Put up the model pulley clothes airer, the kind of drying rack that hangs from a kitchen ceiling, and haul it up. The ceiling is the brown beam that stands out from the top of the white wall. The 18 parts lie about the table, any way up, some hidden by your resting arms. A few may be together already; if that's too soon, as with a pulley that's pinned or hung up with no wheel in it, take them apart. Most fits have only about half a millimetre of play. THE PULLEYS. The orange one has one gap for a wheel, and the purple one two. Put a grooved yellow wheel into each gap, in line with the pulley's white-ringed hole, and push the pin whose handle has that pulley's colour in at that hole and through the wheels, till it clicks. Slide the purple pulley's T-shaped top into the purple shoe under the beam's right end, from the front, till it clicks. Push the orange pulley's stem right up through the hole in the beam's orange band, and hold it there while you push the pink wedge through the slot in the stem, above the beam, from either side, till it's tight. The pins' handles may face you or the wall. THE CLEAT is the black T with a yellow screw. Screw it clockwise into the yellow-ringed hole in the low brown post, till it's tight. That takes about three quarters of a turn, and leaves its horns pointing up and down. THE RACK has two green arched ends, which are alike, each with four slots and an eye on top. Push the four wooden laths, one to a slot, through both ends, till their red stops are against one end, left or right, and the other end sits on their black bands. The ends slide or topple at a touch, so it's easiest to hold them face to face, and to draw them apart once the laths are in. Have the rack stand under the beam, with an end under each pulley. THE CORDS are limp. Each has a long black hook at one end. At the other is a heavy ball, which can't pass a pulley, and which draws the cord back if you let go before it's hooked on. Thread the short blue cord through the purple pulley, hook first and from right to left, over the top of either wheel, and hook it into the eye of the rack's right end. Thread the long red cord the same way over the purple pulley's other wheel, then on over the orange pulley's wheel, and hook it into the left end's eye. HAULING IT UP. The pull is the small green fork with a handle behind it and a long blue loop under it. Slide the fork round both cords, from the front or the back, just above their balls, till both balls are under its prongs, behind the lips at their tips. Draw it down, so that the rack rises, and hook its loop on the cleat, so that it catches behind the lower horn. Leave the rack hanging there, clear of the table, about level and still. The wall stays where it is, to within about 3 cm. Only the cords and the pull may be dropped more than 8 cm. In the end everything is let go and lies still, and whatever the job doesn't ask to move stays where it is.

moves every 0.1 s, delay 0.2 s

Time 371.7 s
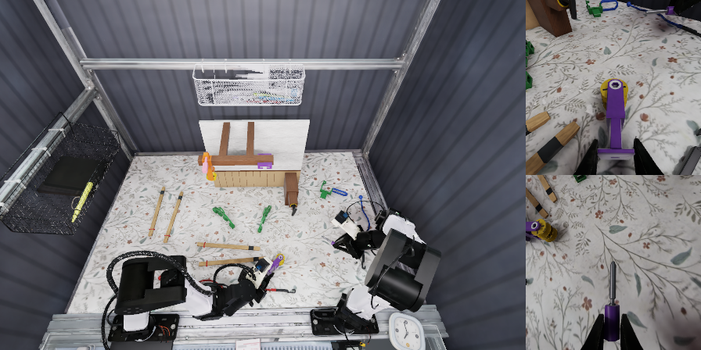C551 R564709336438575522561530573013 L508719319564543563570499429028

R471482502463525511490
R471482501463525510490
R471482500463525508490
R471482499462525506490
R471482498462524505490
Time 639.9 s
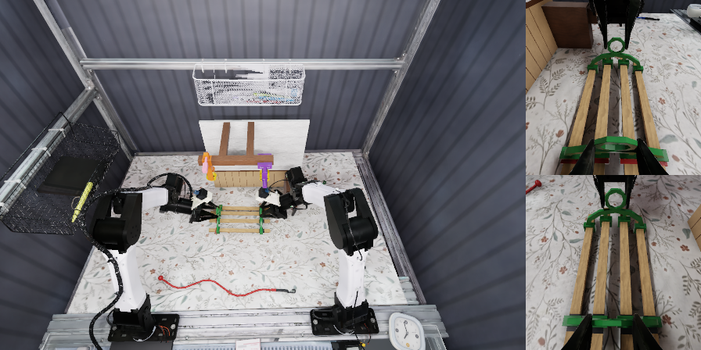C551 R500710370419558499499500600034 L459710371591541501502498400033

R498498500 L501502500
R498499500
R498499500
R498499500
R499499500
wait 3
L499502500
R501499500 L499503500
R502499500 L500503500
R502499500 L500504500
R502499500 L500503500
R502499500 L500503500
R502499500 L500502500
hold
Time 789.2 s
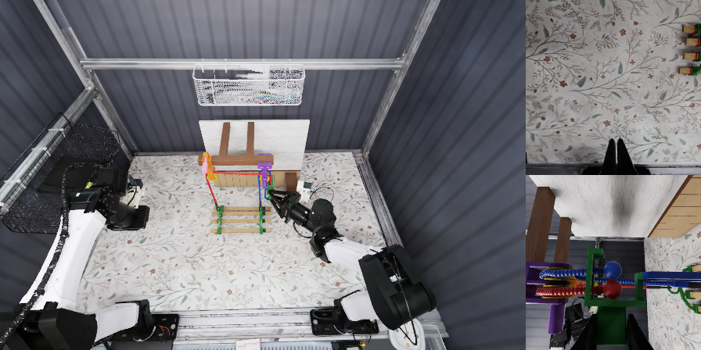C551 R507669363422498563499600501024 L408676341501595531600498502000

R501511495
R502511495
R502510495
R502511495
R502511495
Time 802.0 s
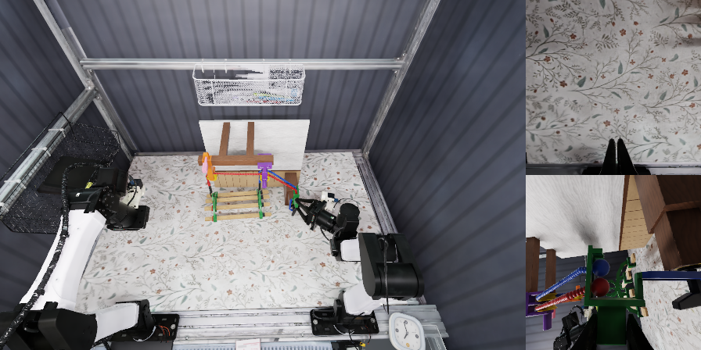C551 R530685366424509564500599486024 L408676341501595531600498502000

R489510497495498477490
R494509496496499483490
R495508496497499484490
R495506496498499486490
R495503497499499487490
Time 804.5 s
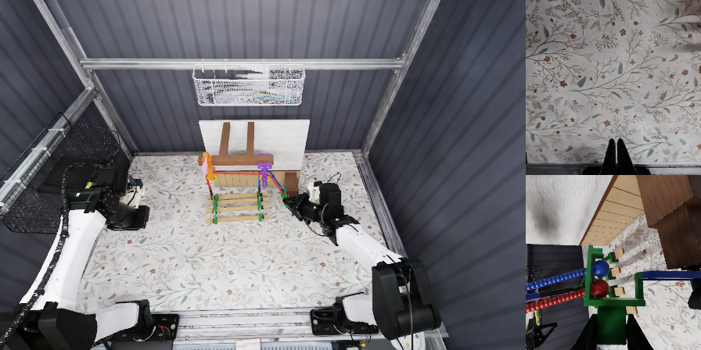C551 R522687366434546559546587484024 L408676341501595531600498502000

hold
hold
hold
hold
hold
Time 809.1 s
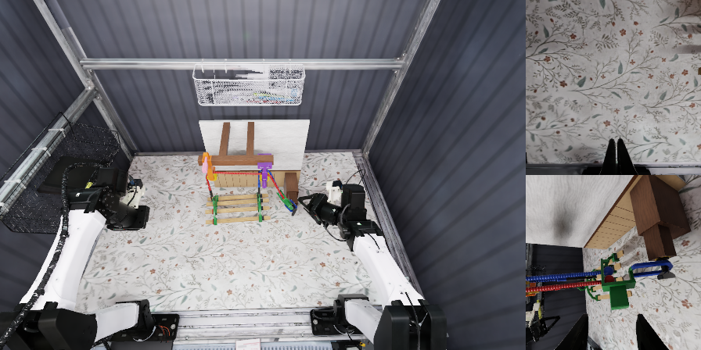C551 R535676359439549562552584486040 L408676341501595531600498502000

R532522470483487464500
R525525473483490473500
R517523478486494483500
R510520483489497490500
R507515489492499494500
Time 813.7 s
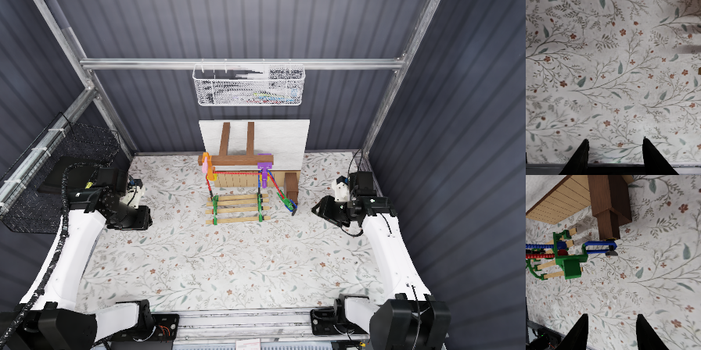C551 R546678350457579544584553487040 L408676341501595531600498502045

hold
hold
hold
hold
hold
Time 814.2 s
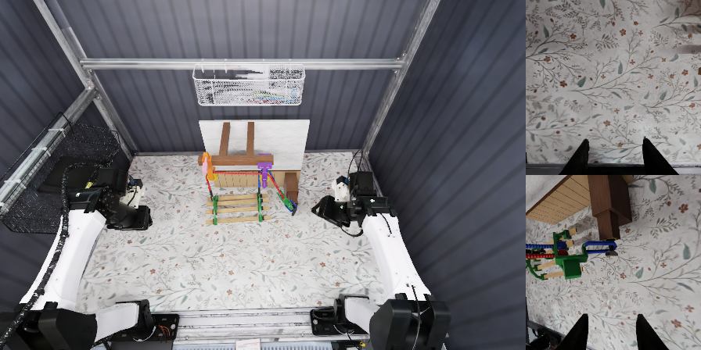C551 R546678350457579544584553487040 L408676341501595531600498502045

done
